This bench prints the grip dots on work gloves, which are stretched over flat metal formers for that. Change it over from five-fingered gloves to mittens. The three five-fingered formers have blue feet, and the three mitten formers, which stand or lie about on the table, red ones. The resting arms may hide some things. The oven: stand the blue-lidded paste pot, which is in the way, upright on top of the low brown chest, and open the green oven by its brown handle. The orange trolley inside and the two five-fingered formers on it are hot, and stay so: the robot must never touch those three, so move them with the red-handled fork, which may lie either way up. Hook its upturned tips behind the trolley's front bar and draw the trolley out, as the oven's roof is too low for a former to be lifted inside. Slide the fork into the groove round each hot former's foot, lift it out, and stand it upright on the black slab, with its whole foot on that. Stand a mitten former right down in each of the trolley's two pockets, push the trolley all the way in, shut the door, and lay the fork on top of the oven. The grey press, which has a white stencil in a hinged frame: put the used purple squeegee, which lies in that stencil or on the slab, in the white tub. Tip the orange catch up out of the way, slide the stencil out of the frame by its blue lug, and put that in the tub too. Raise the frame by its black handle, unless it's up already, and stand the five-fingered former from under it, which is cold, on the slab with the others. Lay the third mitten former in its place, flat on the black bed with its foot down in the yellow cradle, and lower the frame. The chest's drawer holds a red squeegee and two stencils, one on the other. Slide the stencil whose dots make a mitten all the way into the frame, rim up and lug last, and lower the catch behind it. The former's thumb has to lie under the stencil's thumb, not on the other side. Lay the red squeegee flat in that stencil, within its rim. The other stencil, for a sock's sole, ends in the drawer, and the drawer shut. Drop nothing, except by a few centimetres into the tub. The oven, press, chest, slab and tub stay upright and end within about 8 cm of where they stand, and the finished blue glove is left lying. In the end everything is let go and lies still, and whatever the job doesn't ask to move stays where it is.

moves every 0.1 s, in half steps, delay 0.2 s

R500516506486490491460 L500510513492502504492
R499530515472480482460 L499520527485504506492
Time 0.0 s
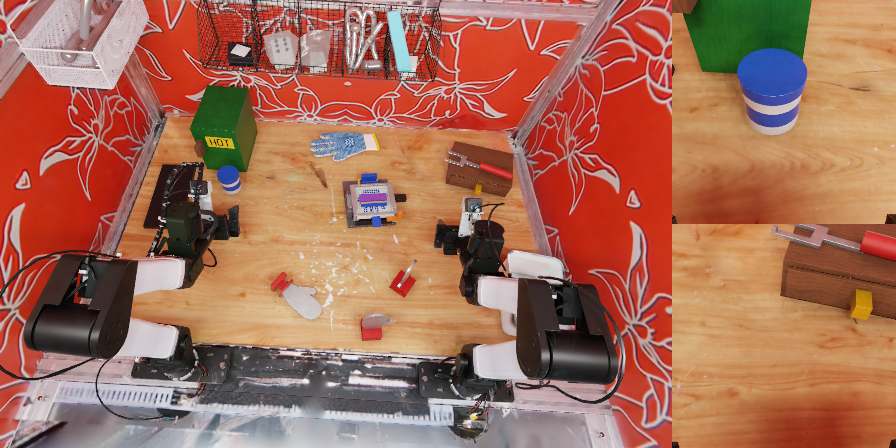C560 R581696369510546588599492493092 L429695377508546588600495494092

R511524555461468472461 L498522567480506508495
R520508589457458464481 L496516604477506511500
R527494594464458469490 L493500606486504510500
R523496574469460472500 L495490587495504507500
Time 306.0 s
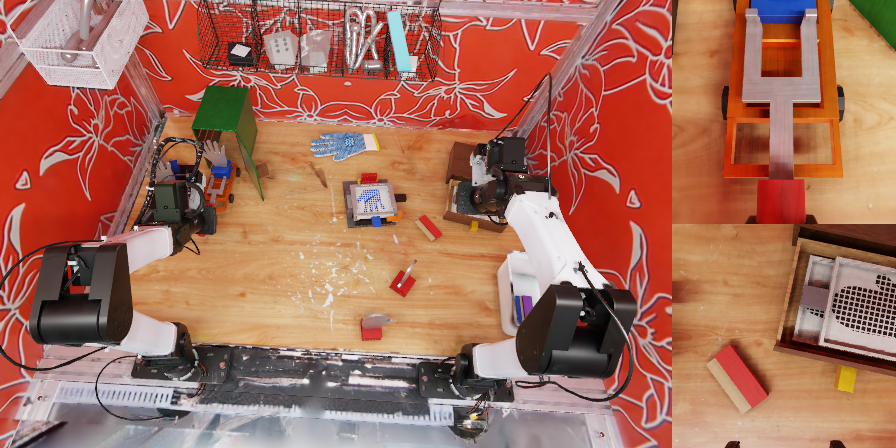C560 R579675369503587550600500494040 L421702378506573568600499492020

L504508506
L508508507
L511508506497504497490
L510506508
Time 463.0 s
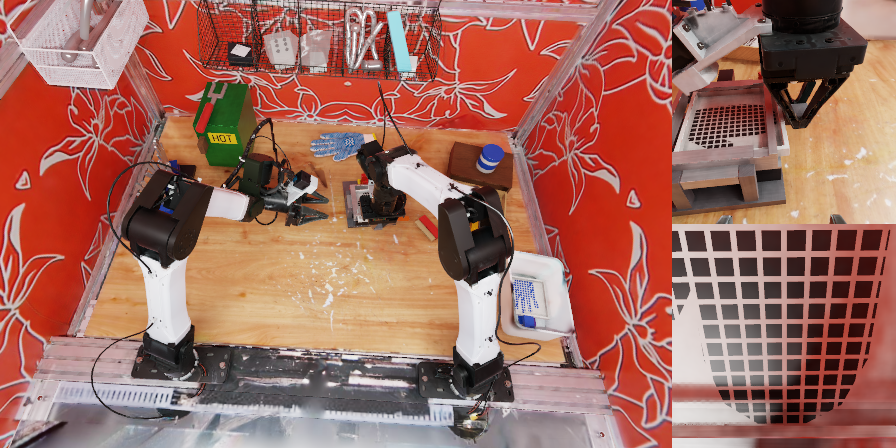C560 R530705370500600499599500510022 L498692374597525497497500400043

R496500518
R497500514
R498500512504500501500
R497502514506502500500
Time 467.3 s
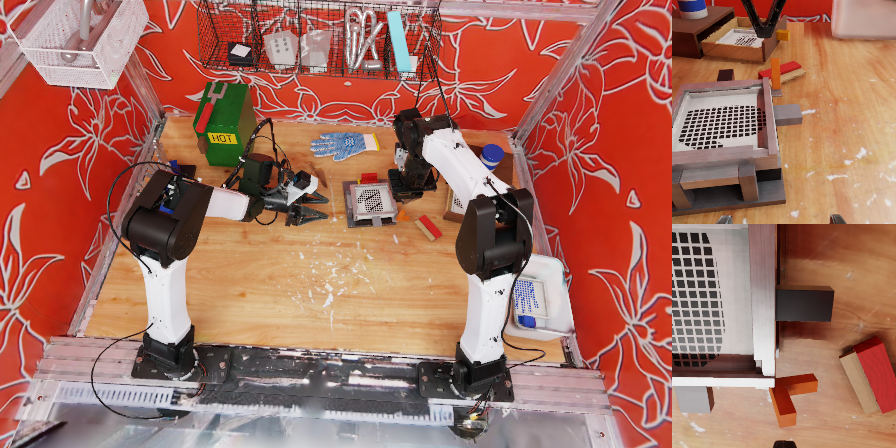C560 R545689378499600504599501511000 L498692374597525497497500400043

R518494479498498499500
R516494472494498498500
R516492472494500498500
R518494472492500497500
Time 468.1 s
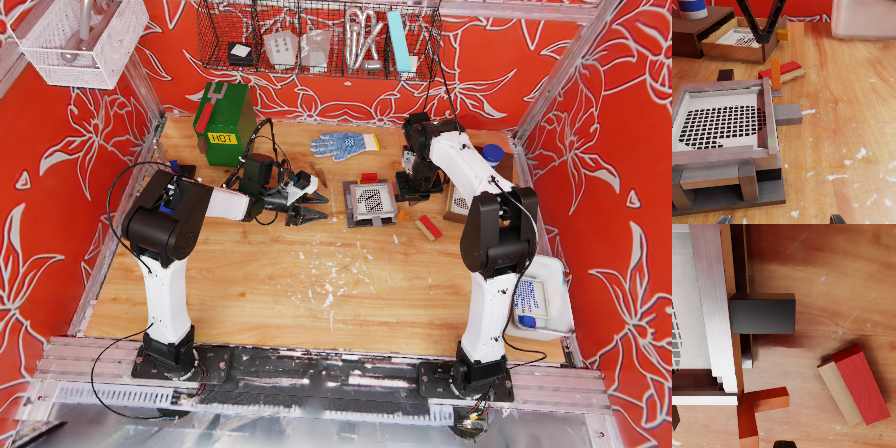C560 R551693379499600503600500509000 L498692374597525497497500400043

R508490471494498500500
R508490471494498500500
R507490473494498498500
R507490473494498498500
R506488477
R505484479
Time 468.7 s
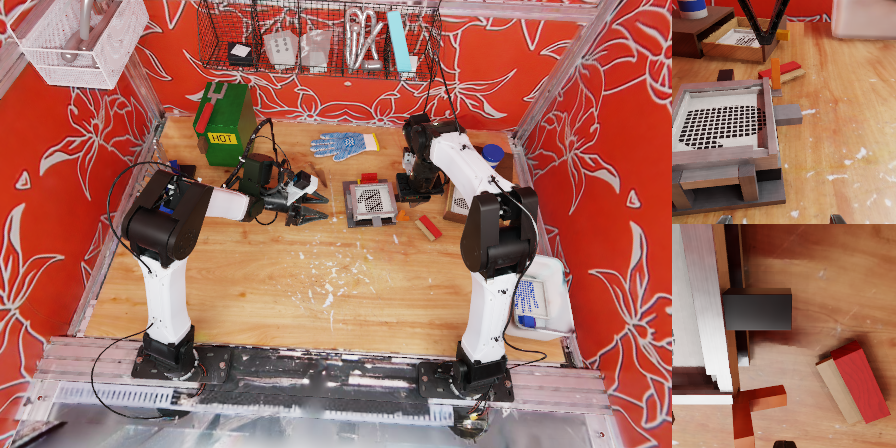C560 R551693378500600502600500509000 L498692374597525497497500400043

R505484479
R505484479
R505484479
R505484479
R505486480
R505490487
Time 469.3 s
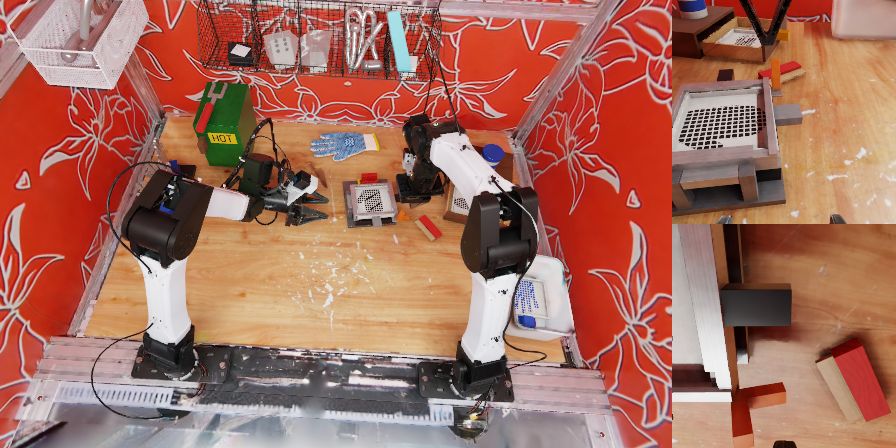C560 R551693377500600502600500509000 L498692374597525497497500400043

R503498492
R502502494
R501502496
R501502496
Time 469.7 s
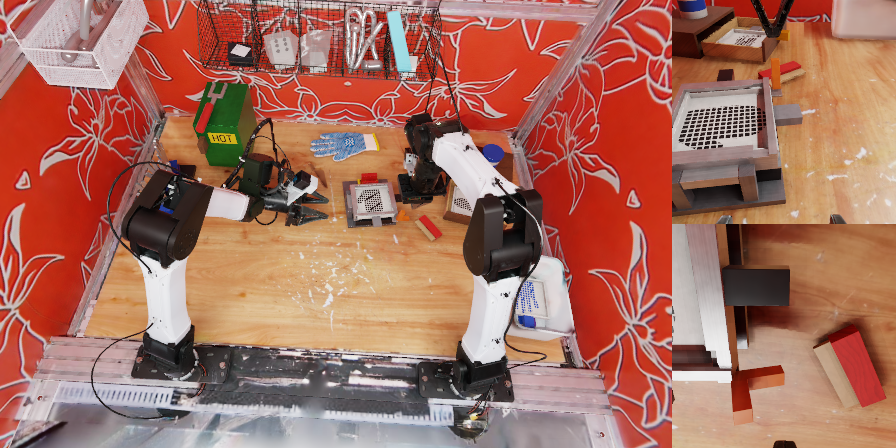C560 R552691376500600501600500510000 L498692374597525497497500400043

R501502496
R501502496
R501502496
R501502498
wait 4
R500530506502500501500
R499556516
R492566510
R484562509502502501500
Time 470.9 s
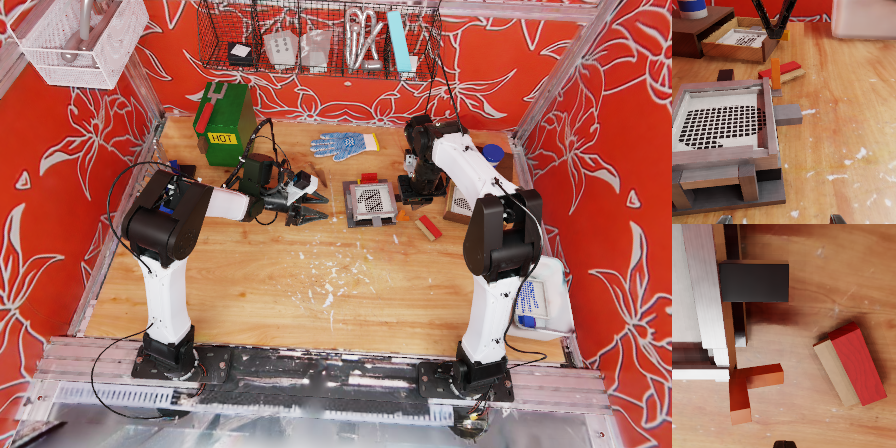C560 R552693375500600500600500510000 L498692374597525497497500400043

R474544502497502501500
R466522499496504501500
R458512500
R455508501
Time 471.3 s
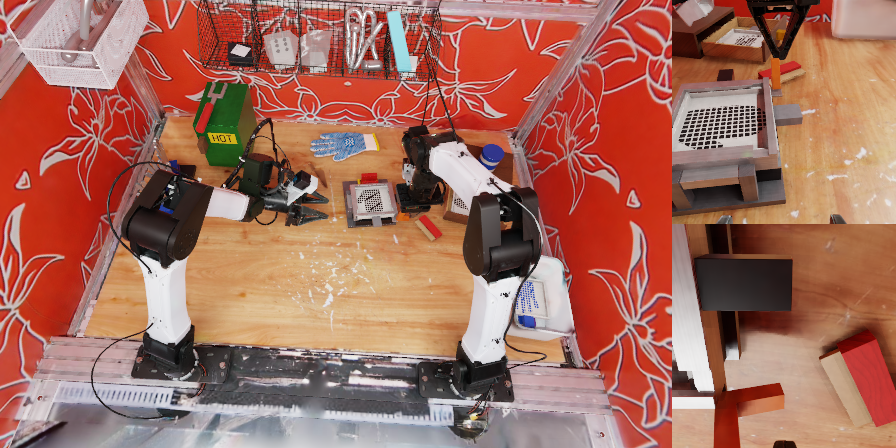C560 R551699374500600500599500510000 L498692374597525497497500400043

R454510503
R454516505497504501500
R451530506499504502500
R449542506499504504500
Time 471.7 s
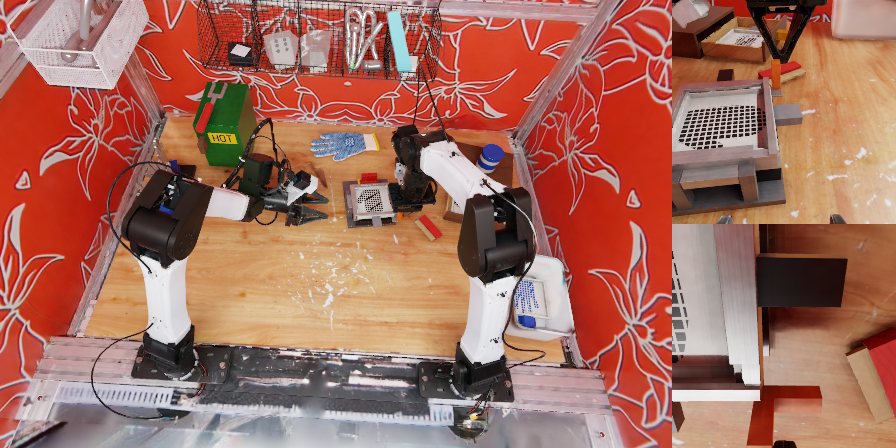C560 R546697374501600500599499510000 L498692374597525497497500400043

R456550504
R461556501497502503500
R472550501495502502500
R478544501495502502500
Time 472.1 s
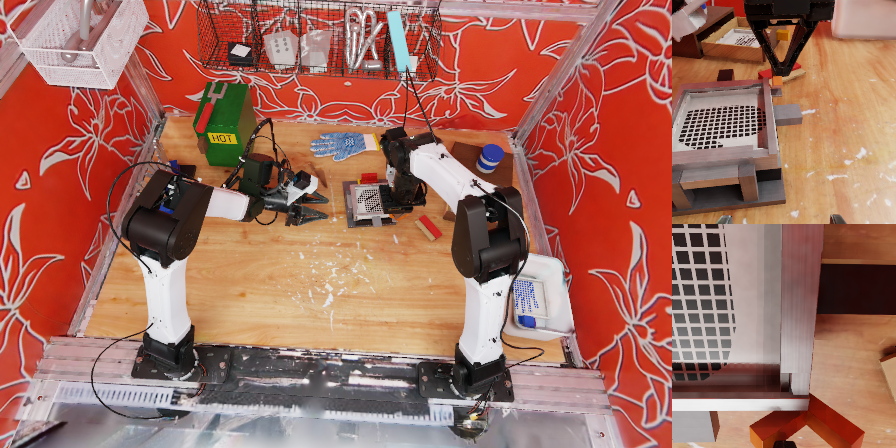C560 R541699374501600501599499511000 L498692374597525497497500400043

R488528504497504501500
R496514505
R496514505
R496514505
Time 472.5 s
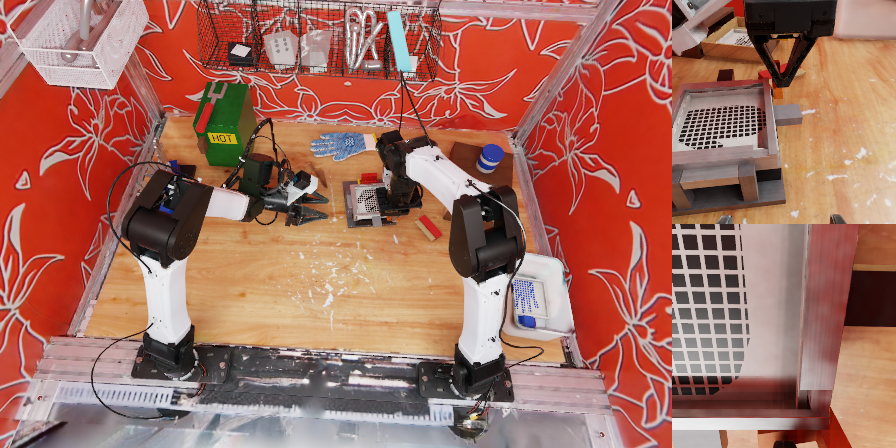C560 R540701374501600501599499511000 L498692374597525497497500400043

R494506500
R496496494496502501500
R494478492494502500500
R491460489494502500500
R488446498
R489444501499504502500
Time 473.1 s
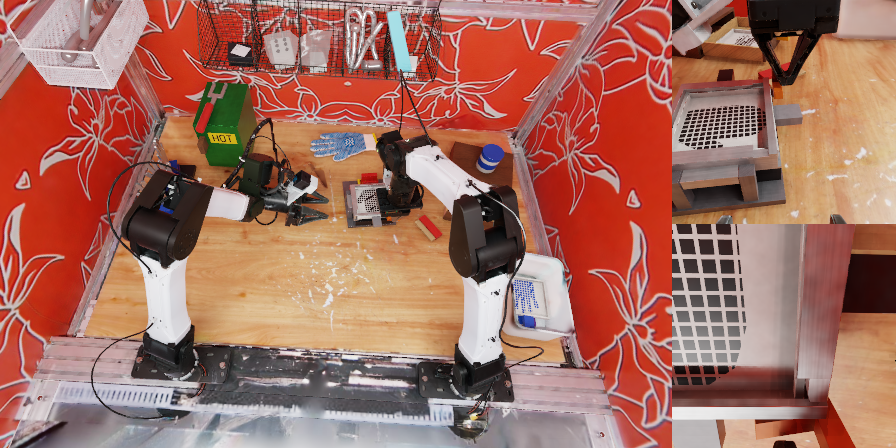C560 R540700372502600499599498511000 L498692374597525497497500400043

R490458503501504503500
R492474506503504503500
R492486504
R492488506
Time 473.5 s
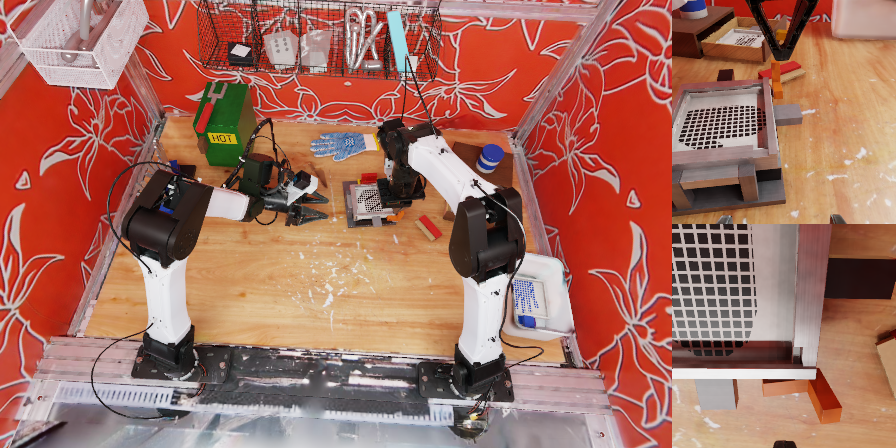C560 R540693374502600499599498511000 L498692374597525497497500400043

R492488506
R491488507
R492490506
R492490506
R492490506
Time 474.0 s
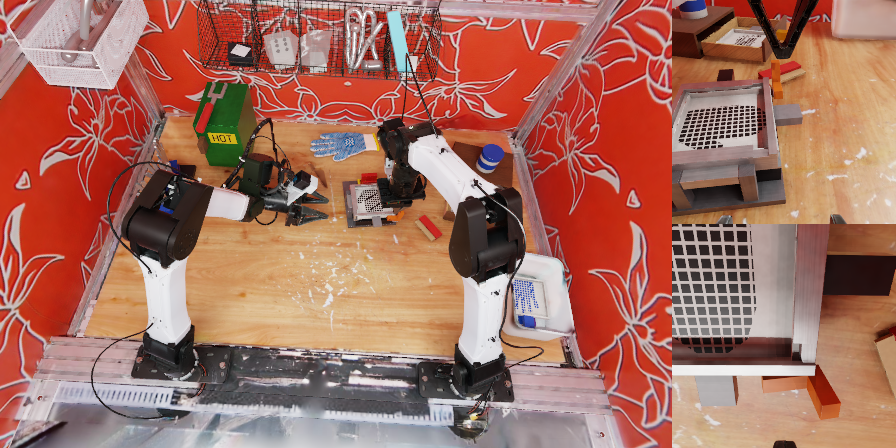C560 R540692373502600499599498511000 L498692374597525497497500400043

R492490504
R492492504
R492492504
R492492504
R492492504
R492492504
R492492504
R492492504
R492492504
R487520513
R481544517504502506500
R480554521504502508500
R481564512500502506500
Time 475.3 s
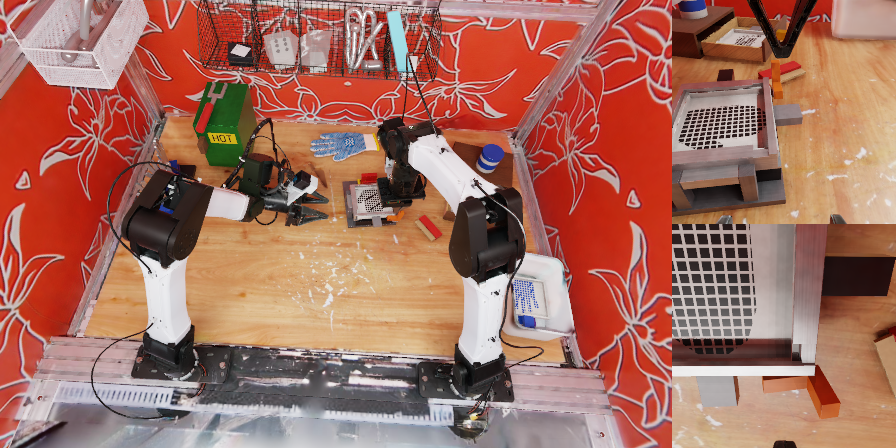C560 R540692374502600499599498510000 L498692374597525497497500400043

R482564509
R486566504
R488564498493500502500
R491560497494500500500
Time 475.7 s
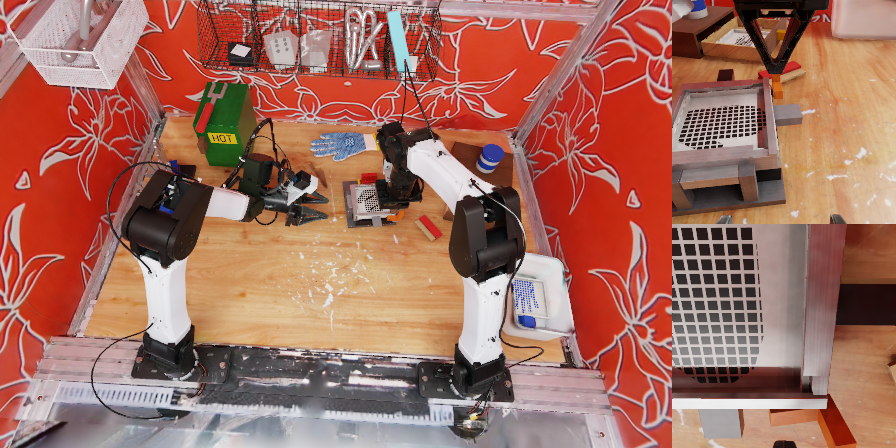C560 R539697375499600503600500509000 L498692374597525497497500400043

R491558495492500499500
R493554491492500499500
R492548493492500499500
R491542495492500499500
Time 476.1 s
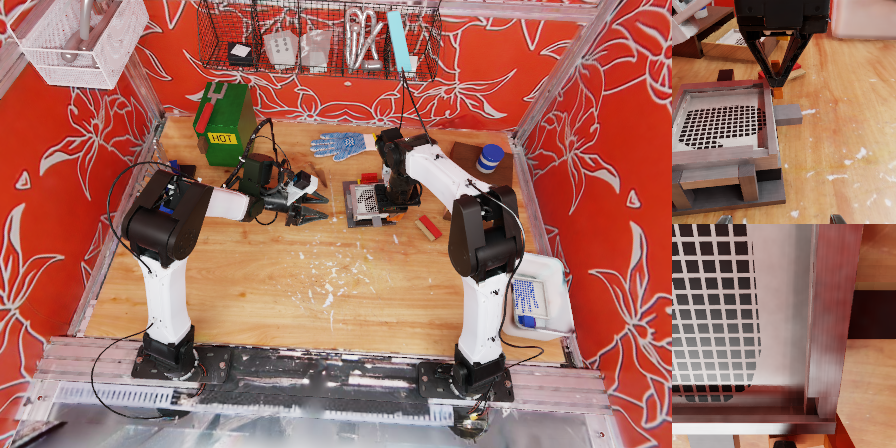C560 R539700375499600502600500509000 L498692374597525497497500400043

R498528495494500498500
R504518495497498497500
R504518495
R502520494
R502520494
R502520494
R502520494
R502520494
R500518494
R501516496
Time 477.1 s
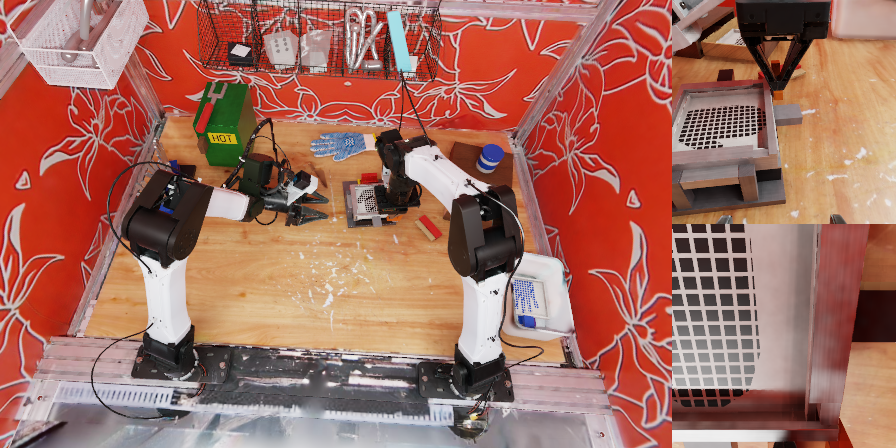C560 R539701375499600502600500509000 L498692374597525497497500400043

R501514498
R500512500
R500512500
R500512500
R500512500
R500512500
R500512500
R500512500
R500512500
R500512500
R500478487494498498500
R502444475491496497500
R513400481497488501540
R520364492509478505540
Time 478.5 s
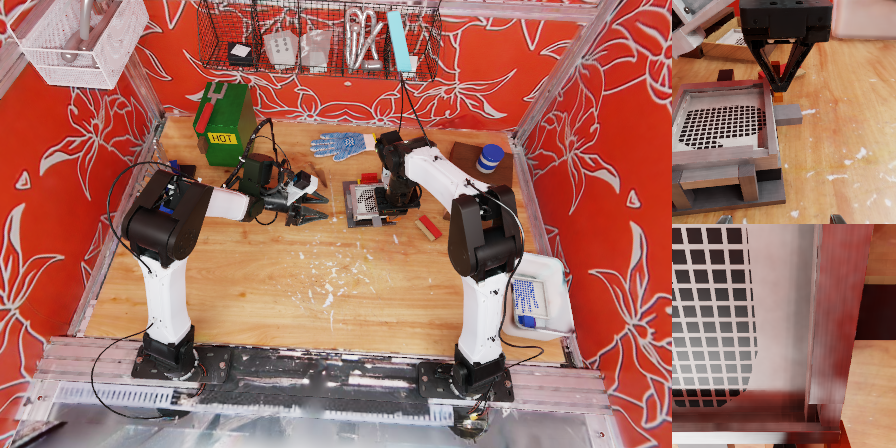C560 R539701374500600500600500510000 L498692374597525497497500400043

R537378502520468509540
R552396508528462510517
R562418515535458510510
R558436522538452511500
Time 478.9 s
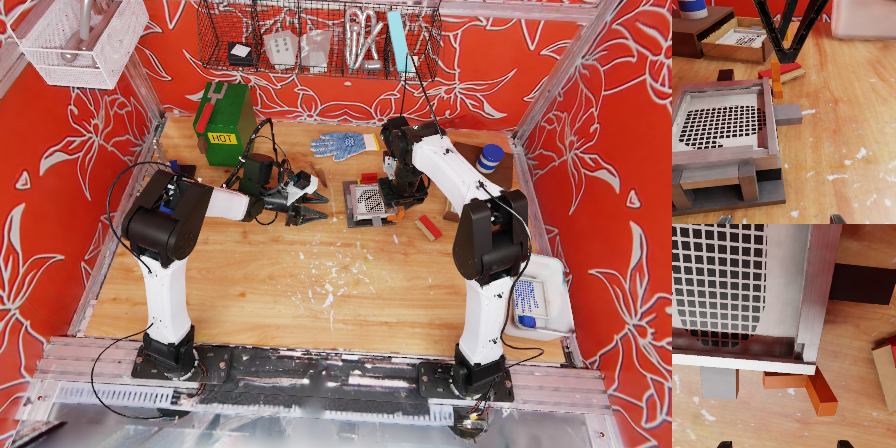C560 R542689374499600504598500521050 L498692374597525497497500400043

R571486529543444511500
R586526534551438511500
R583558518541450510500
R563566513531464509500
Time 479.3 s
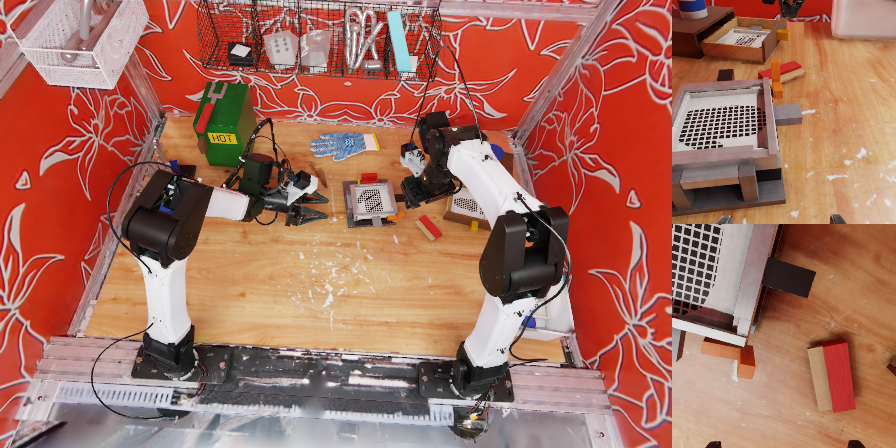C560 R555686374493599515592500540055 L498692374597525497497500400043

R531542509521476507500
R511524498511484506500
R501498503511492506500
R497486508511496506500
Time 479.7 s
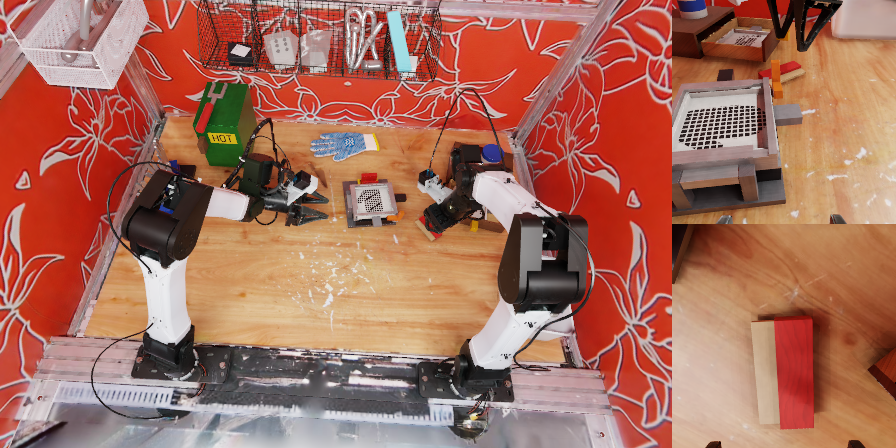C560 R568701369489598518585500552055 L498692374597525497497500400043

R496478511511498506500
R495474513511498506500
R494474511508500507500
R495474509508500507500
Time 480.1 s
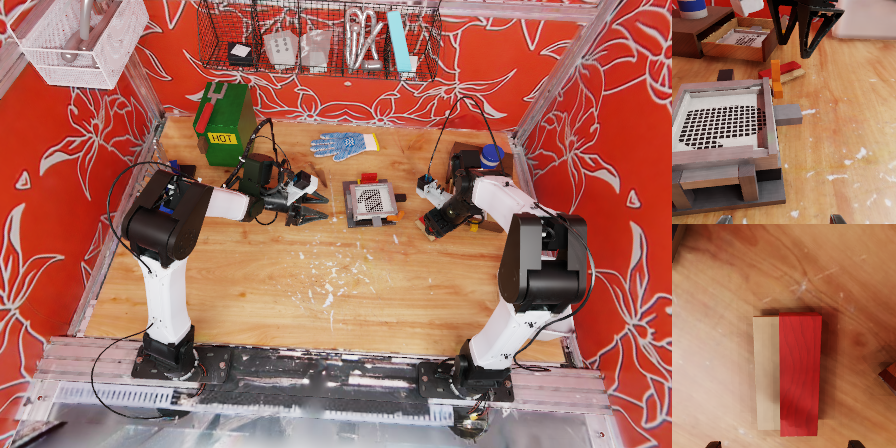C560 R568703369489598518584499555055 L498692374597525497497500400043

R495474509508500507500
R495474509508500507500
R495474509508500507500
R495474509508500507500
R495476509509500505500
R495480507507500505500
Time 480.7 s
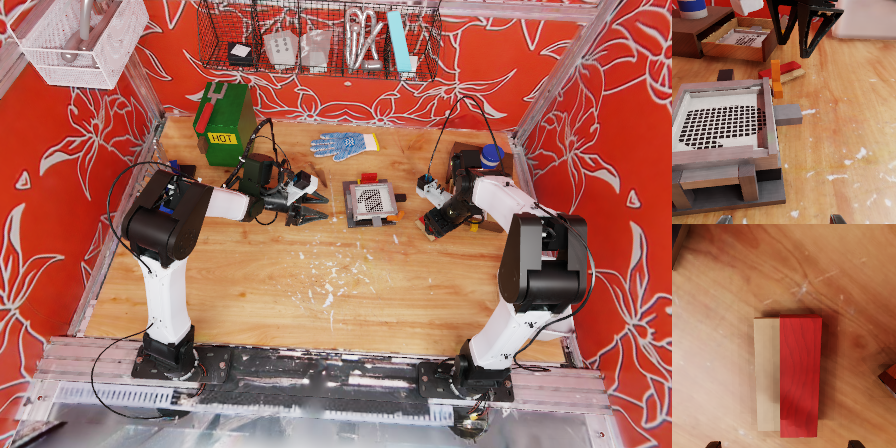C560 R568703369489598518583500555055 L498692374597525497497500400043

R498488506
R499494504
R499496504
R499496504
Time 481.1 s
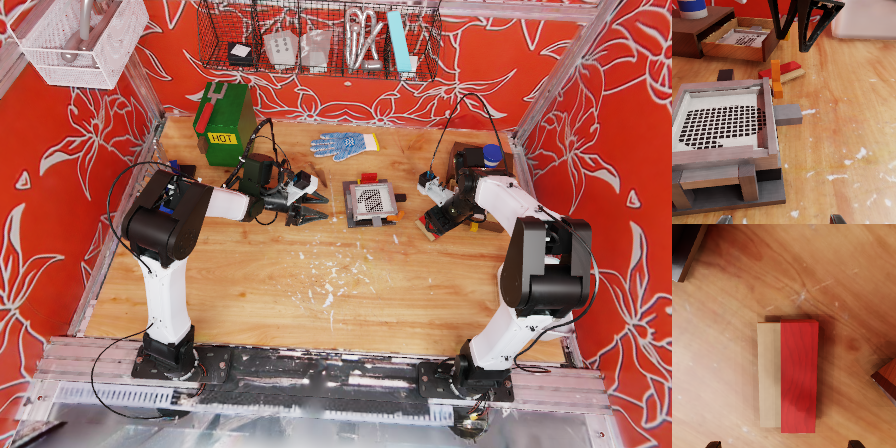C560 R567701369486597521583500555055 L498692374597525497497500400043

R499496504
R499496504
R499496504
R499496504
R499496504
R501496504
R501496504
R496524518503502499500
R493546527505502498500
R491556531
R491574520
R491576507494502498500
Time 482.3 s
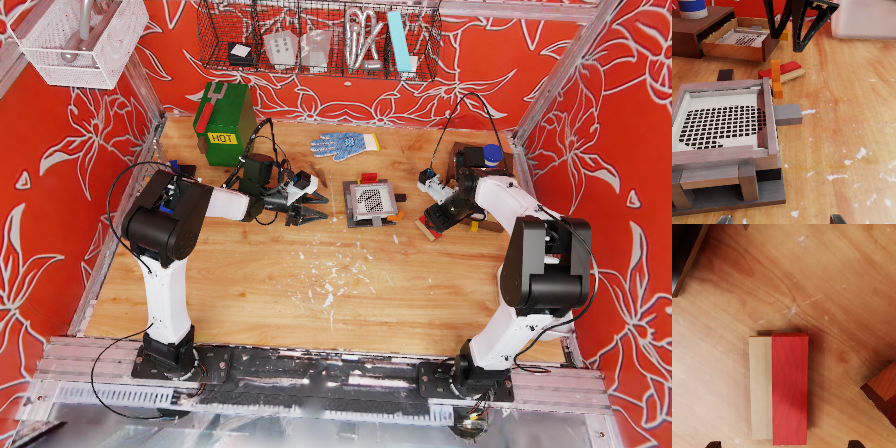C560 R567701372486596525583498555055 L498692374597525497497500400043

R491570501492502497500
R493560495492504497500
R494554492490504499500
R496552486488504498500
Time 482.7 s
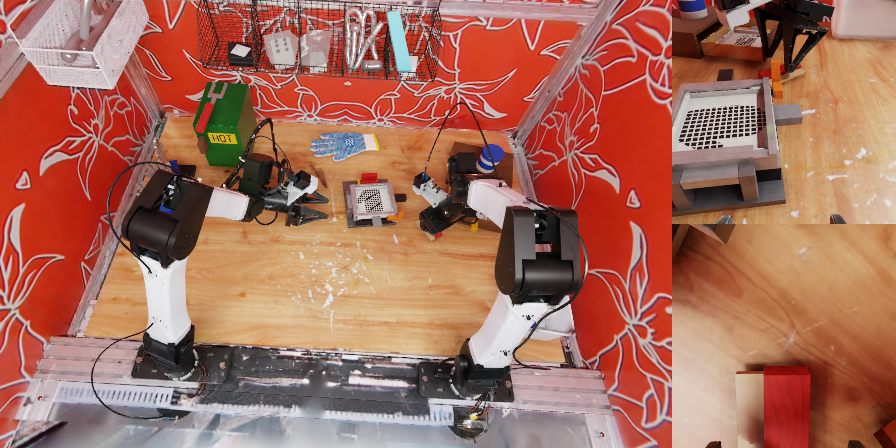C560 R566709375486596525583498556055 L498692374597525497497500400043

R497548484488502498500
R497542484489502496500
R497536484491502497500
R501522485492502497500
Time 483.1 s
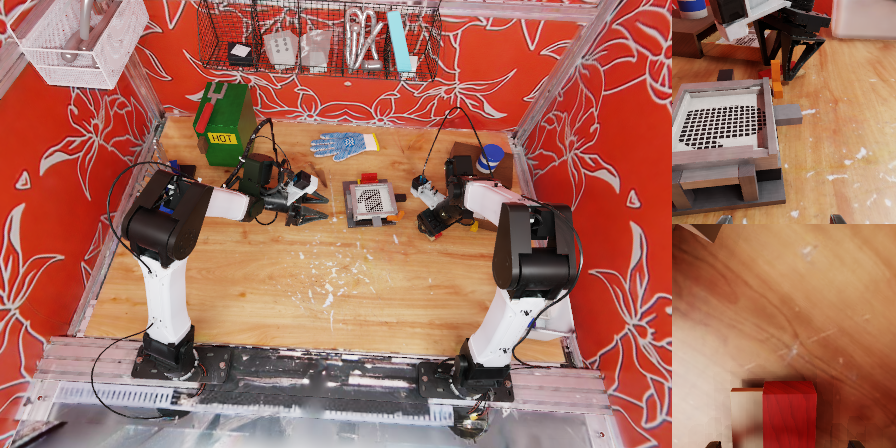C560 R566712375486596524583499555055 L498692374597525497497500400043

R505512485494502498500
R505514485494502498500
R503514484494502498500
R501514484494502498500
R501512485494502498500
R501512485494502498500
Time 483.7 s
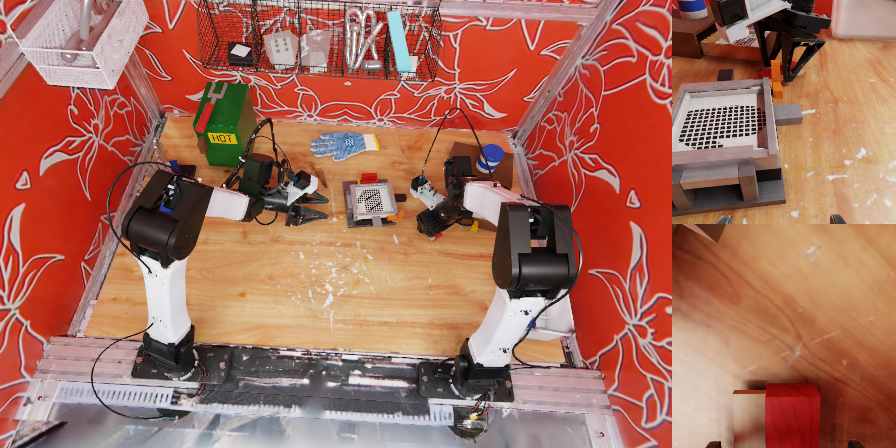C560 R565712375486596524583499556055 L498692374597525497497500400043

R500512487494502498500
R502512488494502498500
R502512488494502498500
R502512488494502498500
R500512487494502498500
R500512487494502498500
R502512488
R502512488
R502512488494502498500
R502514482492502497500
R502518477491504497500
R501520473489504496500
R502518475489504496500
R503514480491504497500
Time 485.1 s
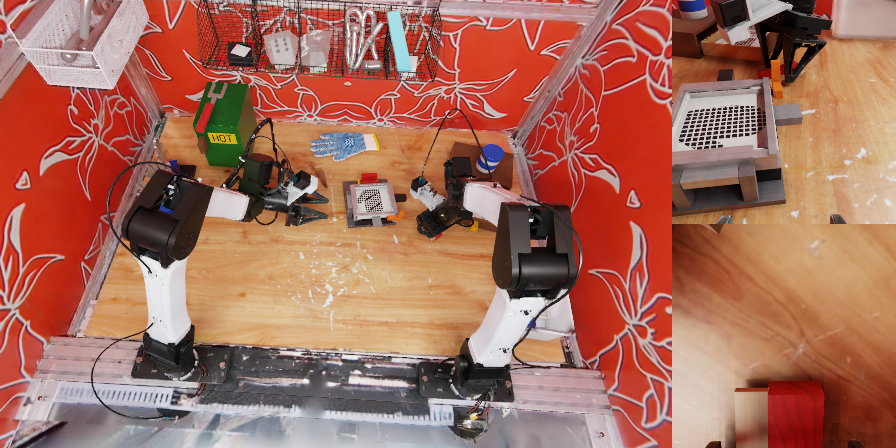C560 R565712375486596524583499556055 L498692374597525497497500400043

R503510491495502496500
R504504499499502497500
R504504499499502497494
R504504499499502497494
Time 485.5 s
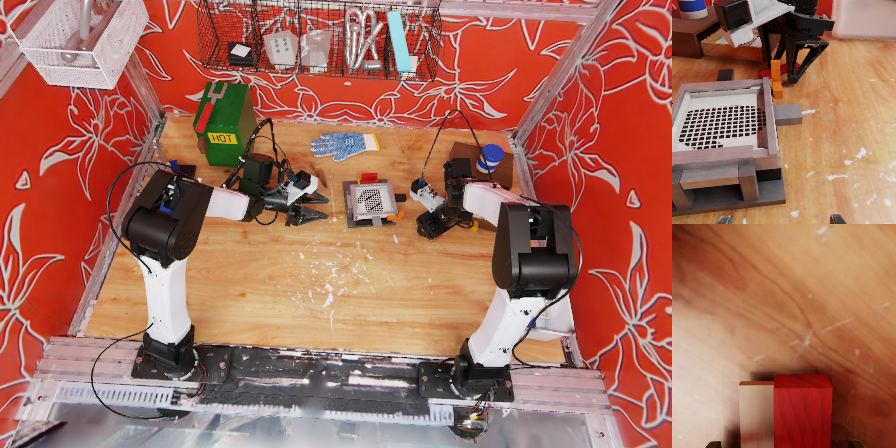C560 R565713373486596522583500555055 L498692374597525497497500400043

R503504499499502497488
R503504499499502497488
R503504499499502497488
R503504499499502497488
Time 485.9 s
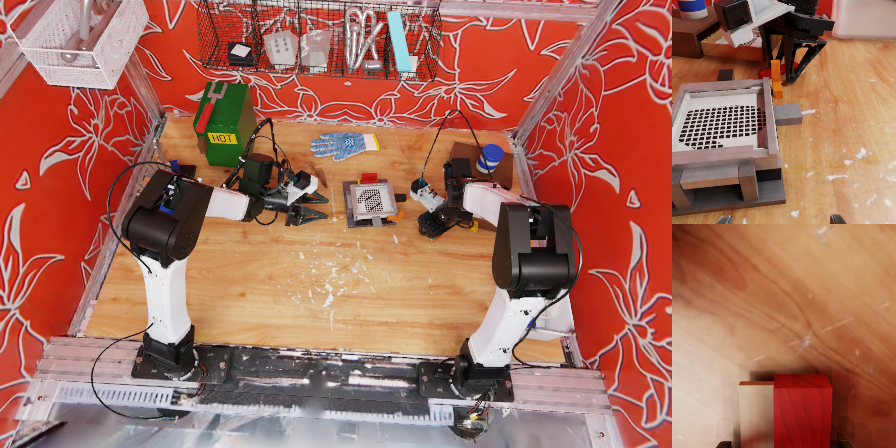C560 R565713373486596522583500555044 L498692374597525497497500400043

R504504499499502497488
R504504499499502497488
R504504499499502497494
R504504499499502497494
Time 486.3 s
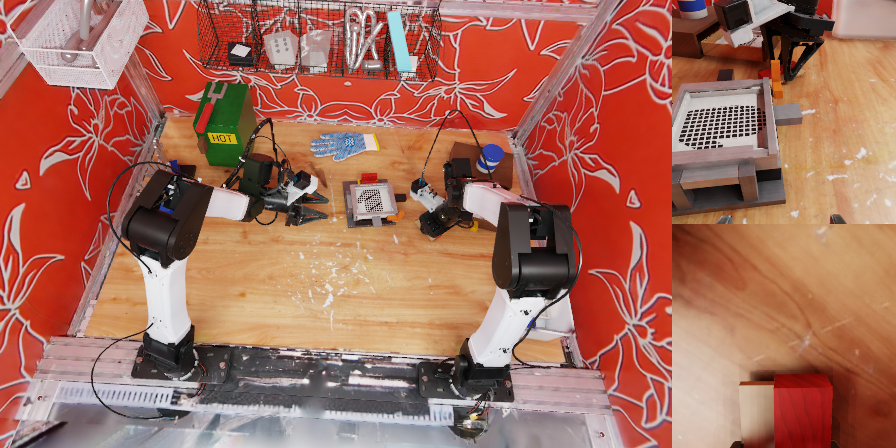C560 R565713373486596522583500555035 L498692374597525497497500400043

R503504499499502497494
R503504499499502497504
R503504499
R503504499
R503504499
R503504499
R501504498
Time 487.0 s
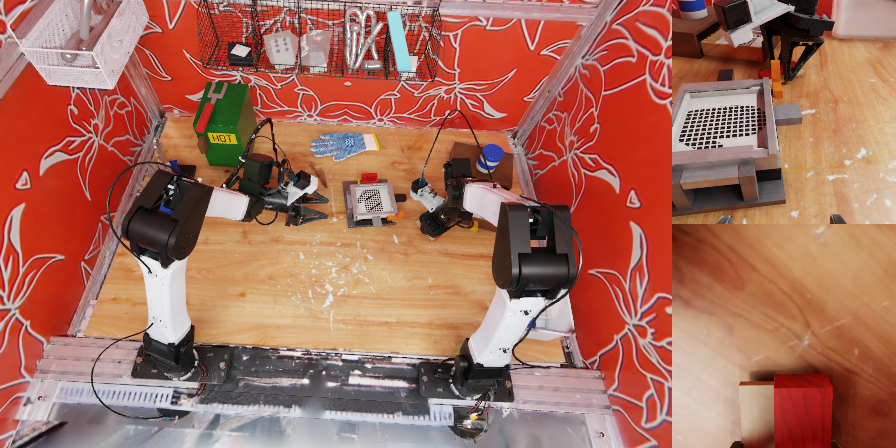C560 R566713373486596522584500555035 L498692374597525497497500400043

R501504498
R501504498
hold
R501504498
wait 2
R502490494497500501500
R502476488494500500500
R500446481491504501500
R497418478489510501500
R476390502491524501500
R456374523494538500500
R417380552498554499500
